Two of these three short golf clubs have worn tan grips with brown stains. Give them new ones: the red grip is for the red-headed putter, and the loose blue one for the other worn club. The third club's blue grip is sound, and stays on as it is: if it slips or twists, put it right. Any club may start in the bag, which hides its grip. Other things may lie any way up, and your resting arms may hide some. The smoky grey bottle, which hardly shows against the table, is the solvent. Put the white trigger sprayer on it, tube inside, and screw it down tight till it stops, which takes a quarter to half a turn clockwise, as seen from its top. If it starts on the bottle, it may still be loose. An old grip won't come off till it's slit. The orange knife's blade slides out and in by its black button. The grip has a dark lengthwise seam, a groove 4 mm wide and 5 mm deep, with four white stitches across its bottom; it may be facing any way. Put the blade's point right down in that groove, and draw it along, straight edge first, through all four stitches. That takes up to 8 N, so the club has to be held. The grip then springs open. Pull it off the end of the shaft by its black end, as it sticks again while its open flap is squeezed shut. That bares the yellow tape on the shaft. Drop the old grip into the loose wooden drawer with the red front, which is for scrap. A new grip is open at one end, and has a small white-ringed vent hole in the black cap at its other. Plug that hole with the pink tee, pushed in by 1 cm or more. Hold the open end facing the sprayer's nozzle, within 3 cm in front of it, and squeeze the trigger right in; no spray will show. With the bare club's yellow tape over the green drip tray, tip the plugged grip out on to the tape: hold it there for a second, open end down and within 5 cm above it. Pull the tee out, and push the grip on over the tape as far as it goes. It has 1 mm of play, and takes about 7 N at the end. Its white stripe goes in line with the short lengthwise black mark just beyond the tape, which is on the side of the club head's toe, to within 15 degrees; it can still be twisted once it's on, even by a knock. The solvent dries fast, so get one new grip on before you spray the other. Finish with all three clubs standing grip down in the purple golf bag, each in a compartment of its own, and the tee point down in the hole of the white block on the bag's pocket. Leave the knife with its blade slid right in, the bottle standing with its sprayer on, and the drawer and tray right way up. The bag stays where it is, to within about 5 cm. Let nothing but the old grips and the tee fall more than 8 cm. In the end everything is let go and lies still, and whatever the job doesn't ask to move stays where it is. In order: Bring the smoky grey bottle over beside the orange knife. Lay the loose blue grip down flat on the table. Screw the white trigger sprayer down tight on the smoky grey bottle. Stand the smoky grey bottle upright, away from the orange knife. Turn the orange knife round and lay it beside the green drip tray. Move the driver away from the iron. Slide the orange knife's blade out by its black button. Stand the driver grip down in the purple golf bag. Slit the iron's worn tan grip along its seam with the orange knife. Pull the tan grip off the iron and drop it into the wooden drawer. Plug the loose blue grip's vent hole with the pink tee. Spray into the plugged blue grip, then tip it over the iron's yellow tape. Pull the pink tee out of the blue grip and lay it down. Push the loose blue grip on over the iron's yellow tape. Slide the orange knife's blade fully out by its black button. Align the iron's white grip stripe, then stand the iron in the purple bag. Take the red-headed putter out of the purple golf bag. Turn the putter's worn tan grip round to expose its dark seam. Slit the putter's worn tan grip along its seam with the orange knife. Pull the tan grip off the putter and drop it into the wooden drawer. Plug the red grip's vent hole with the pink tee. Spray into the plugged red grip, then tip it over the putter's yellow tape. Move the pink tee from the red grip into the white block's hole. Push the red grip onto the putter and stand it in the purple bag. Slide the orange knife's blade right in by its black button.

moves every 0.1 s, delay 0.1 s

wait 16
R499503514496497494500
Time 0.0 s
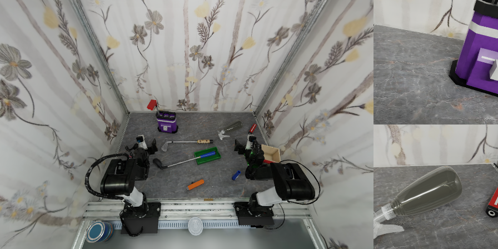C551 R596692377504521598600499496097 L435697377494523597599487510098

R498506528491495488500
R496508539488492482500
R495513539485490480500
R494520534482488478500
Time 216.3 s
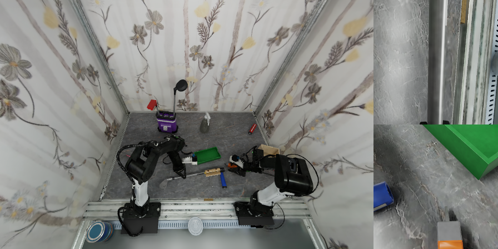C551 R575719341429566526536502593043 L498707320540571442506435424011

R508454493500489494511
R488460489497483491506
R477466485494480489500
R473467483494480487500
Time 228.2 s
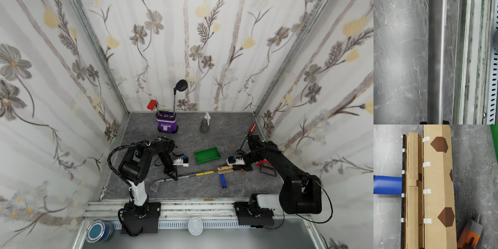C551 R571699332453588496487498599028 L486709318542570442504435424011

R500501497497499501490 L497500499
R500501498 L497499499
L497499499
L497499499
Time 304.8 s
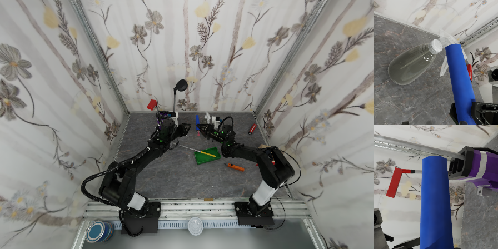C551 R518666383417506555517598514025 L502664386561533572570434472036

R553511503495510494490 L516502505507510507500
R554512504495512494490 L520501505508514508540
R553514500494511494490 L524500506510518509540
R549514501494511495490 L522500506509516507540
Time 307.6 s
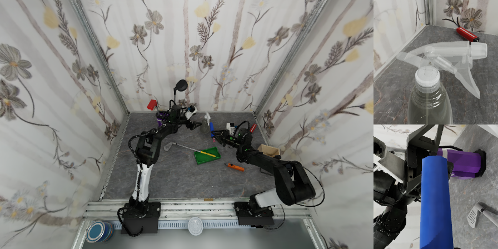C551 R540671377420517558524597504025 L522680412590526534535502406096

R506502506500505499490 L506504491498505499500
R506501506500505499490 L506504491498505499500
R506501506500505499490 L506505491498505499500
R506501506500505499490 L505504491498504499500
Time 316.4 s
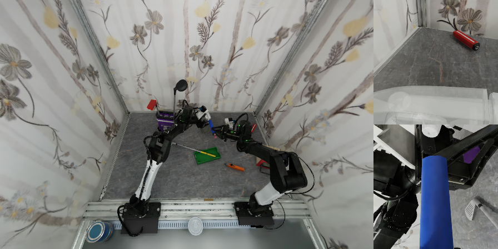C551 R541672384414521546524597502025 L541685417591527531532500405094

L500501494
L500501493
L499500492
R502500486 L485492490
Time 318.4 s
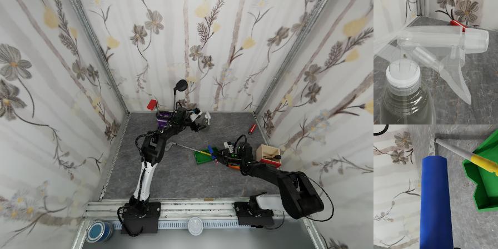C551 R541694349412537531531593478025 L530687412591530530533496406096

R499498492477499494490 L496476496506501498500
R499497493475499493490 L496476496506501498500
R499500494472499493490 L496478497506501498500
R500506494469500492490 L497483498504501499500
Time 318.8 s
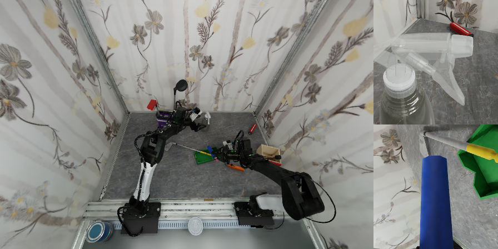C551 R540689352414545523535586463025 L530682411591528530532498405096

R500510492467500492490 L498494499
R501509491467500492490 L499502499
R501507491468500492490 L499504499
R501505491468500492490 L499504499
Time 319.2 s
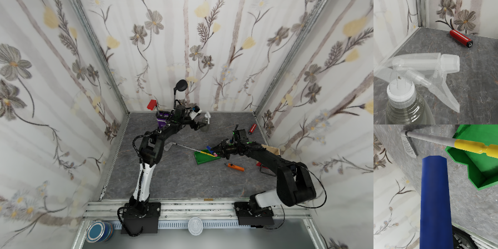C551 R539689355417555510540571442025 L529680411591527531532501405096

R500505491467499492490 L499504499
R500506492467499492490 L499504500
R500506492467499492490 L499504499
R501506490467500492490 L499504499
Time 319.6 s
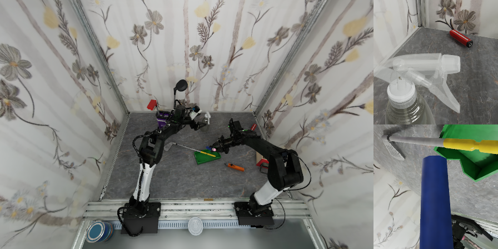C551 R538689359420560495544552427025 L529680411591527531532501405096

R502505485474500494490 L495503498
R503504481481500495490 L492501497
R503503478486500497490 L490500497
R502502483490500497490 L490497497
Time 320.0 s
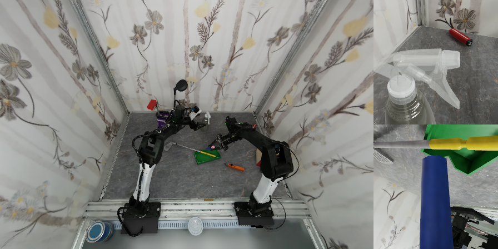C551 R538690359423562486546539420025 L528680411591527531532500405096

R502502486492500498490 L491497496
R501502488493500498490 L494499495
R501502488493500498490 L495501495
R501502488493500498490 L495501496
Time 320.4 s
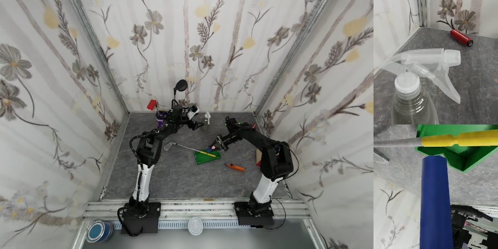C551 R538690358423562485546538419025 L525678410591526531532501405096

R501502489493500498490 L495502497
R502502489493500498490 L495502497
R501502489493500498490 L497503497
R501502489493500498490 L499503497
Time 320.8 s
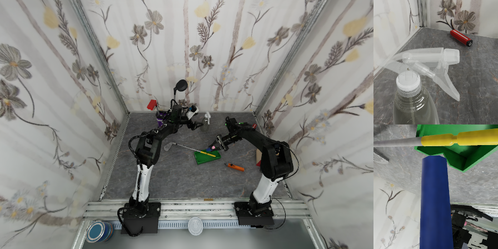C551 R538690358423562485546537419025 L524678410591526531532501405096

R501502489493500498490 L499503498
R501502489493500498490 L499503498
R501503489493500498490 L499503498
R501503489493500498490 L499503498
R501503489493500498490 L499503498
R501503489493500498490 L499503498
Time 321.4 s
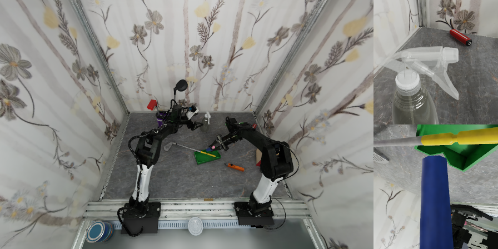C551 R538689358423562485546537419025 L524678409591527531532501405096

R501503489493500498490 L500502499
R501503489494500498490
R502503491494500499490
R502503493495500499490
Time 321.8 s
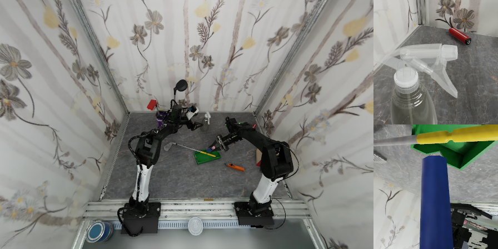C551 R538690357423562484546535418025 L524678409591527530532500405096

R501503494496500499490
R500502495497500499490
R500501495
R501501496
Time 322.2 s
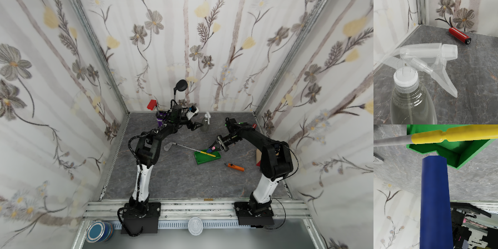C551 R538690357423562482546534418025 L524678409591527530532500405096

R501501496
R501501496
R500501496
R500501496
R501501496
R501501497
R501501497
R501501496
R499492498501500497490 L499500500
R497483499504499495490
R493489504510499492490
R489498507515499489490
R487505510519501487490
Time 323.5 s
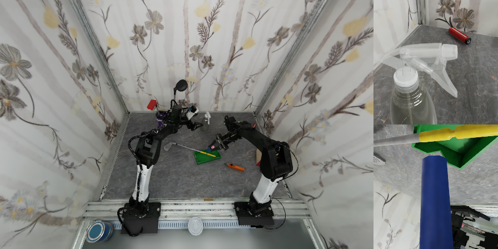C551 R536688358428567485550536421025 L524678409591527530532500405096

R486507516523503487490
R486505521525505488490
R486501526527507490490
R484494530529509492490 L496488494493497500460
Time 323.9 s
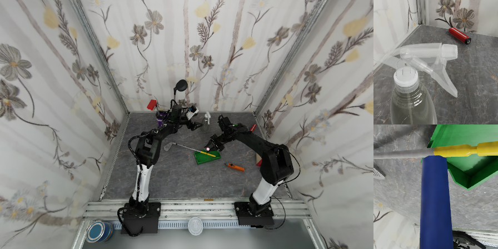C551 R531692360437578498556543429025 L524678409591527530532500405096

R483489532529511494490 L493476488486494500460
R481481532530512497490 L489465481480491500460
R480476533531513500490 L486461479476489500477
R480469531531515503490 L485468476473487501486
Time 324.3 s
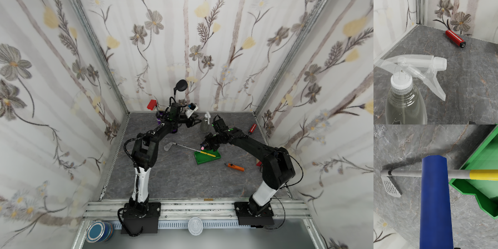C551 R524691366443580520555555438025 L521667404590530531535489407037

R480463531531516505490 L484477475471487502500
R480456529530517508490 L482481474470486503500
R480451527530517511490 L481479471470485503500
R482447523529518514490 L480477468471484503500
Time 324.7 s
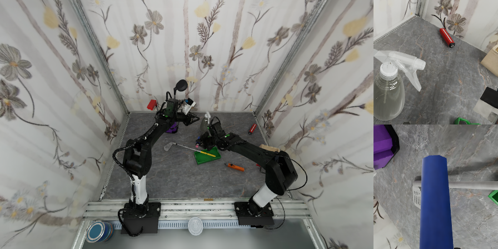C551 R517685371444571543548570447025 L516658395586539531545467417034

R483444519528518516490 L479475464472484502500
R486442516526518517490 L479478463474485502500
R489440514525517518490 L479483464475485503500
R494445512521515517490 L483490472478487503500
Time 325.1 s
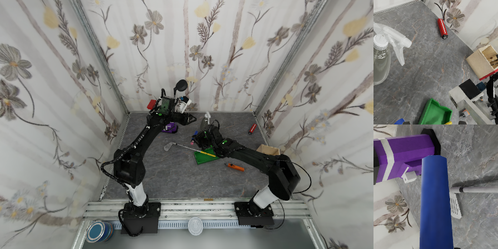C551 R511676372444556562535583457025 L510648382582547532555451432034

R497446508519514518490 L483492471479488503500
R499446505518514519490 L482493469479488503500
R499449502517513519490 L483493470481488503500
R500447500517513520490 L482490467483488503500
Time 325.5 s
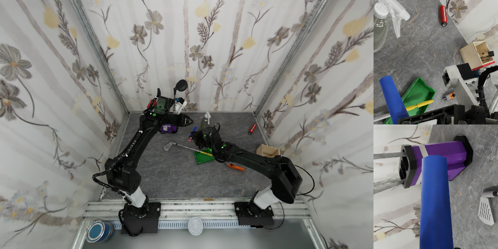C551 R509668373445542573523591465025 L505644372578554530561441448034

R502447499516513521490 L481490467483487503500
R504448498515512521490 L482492467483488504500
R505454499513510518490 L487496478487490503500
R507457499511509517490 L489499482488491503500
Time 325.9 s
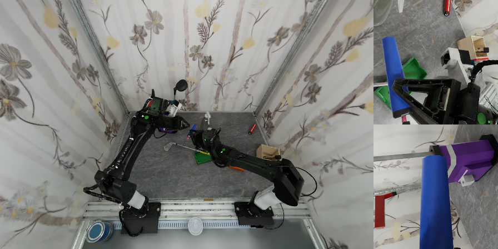C551 R507660372447528580510596472025 L500639361575559530566436461034

R508461498510508515490 L490503484489492503500
R508466497509507514490 L492503488491494503500
R507467496508506513490 L493500488492494503500
R507469496508506513490 L494500490493494503500
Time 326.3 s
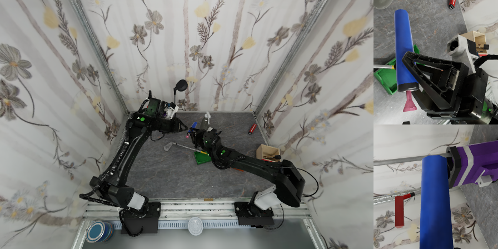C551 R507657371449522583502597476025 L497639356573563528569434469034

R507470496507505512490 L494500492494494502500
R507470495507505512490 L494499492495495502500
R508471496507505511490 L495499493495496502500
R507472496507505511490 L496501495495496502500
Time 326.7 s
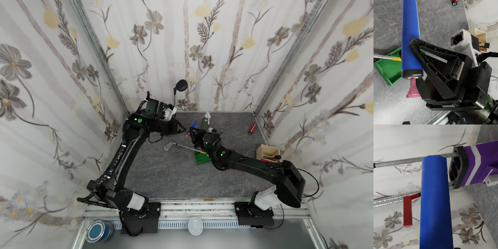C551 R507654371450518584498597478025 L495638353572564528570433474034

R508473496507505511490 L497501496496496502500
R508474496506504511490 L496500497497496502500
R508475496506504510490 L497499497497496502500
R508475496506504509490 L497500499497496502500
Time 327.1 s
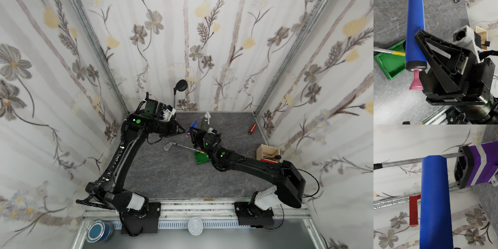C551 R507653370451516585496598479025 L494637351571565527570433477034

R507476496506503509490 L498501501498497502500
R507477497506503509490 L499501502498497502500
R507478497505503508490 L500501502499497502500
R507478497505503508490 L500500503499498502500
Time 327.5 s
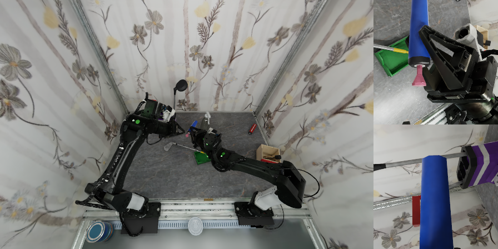C551 R507652370451515586495598480025 L494638350570566527571433478034

R507478497505503508490 L500500503
R507478497505502508490 L499500503
R507479497505502508490 L500501503
R507479497505502508490 L500501503
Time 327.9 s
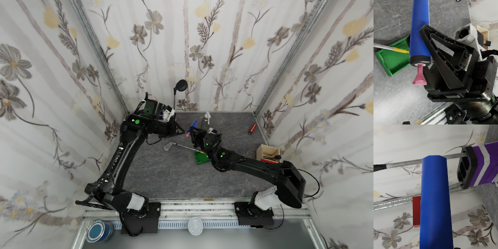C551 R507652370451515586494598480025 L494637350570566527571433479034

R507478497505502508490 L501501503
R507479497505502508490 L501501504
R507479497505502508490 L500501504
R507478497505502508490 L500502504
R507478497505502508490 L501503504
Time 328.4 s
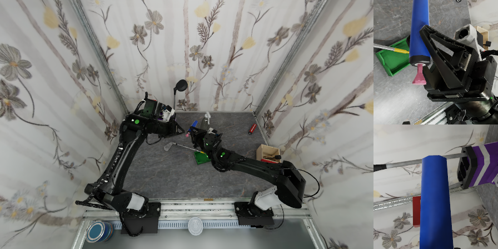C551 R507652370451515586494598480025 L494637350570566527571433478034

R507479497505502508490 L501503504
R507478497505502508490 L501503504
R500500500500500500490 L500500500500500500500
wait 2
R500495500
R500492501502501503490
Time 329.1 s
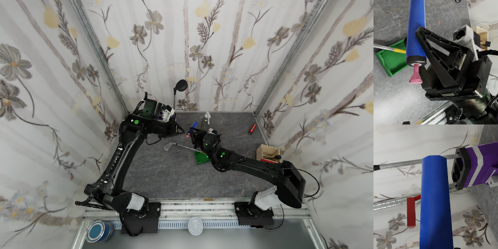C551 R507654370451518586497597478025 L494636350570566528571433478034

R500491501502501503490 L500501500
R500491501502501503490 L500500500
R500491501502501503490
R500491501503501503490
R500491501503501503490
R500491501503500503490
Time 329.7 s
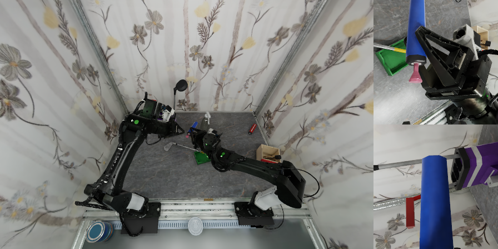C551 R508655370451518585497597478025 L494636350570566527571433478034

R500491501503500503490
R500491501503500503490
R500491501503501503490
R500491500503501503490
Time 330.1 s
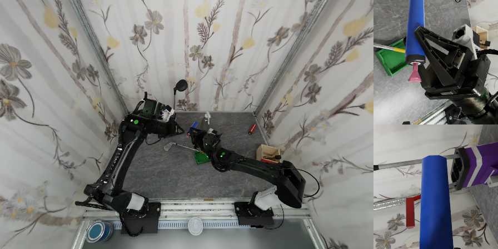C551 R507654370451518586497598478025 L494636349570566528571433478034

R500492500502501503490
R500493500502500503490
R500493500502500502490 L500502501
R500493500502500502490 L500502501
R500493501502501502490 L500502501
R501493501502501502490
R500493501502501502490 L500502501
R500493500502500502490
R500493501502500502490
R500493500
R500493501502501502490
R500495500
R500498500500500501490
R500500500500500500490
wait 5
R502494500501501502490 L501502502
R503490499502501504490 L501502503
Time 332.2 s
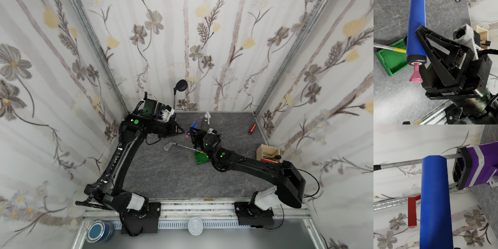C551 R507654370451517586496598478025 L494636350570566527571433478034

R503486499503501505490 L501502503500499500500
R503486499503501505490 L501501502
R503487499503501505490 L501499502
R503488499503501504490 L501498502
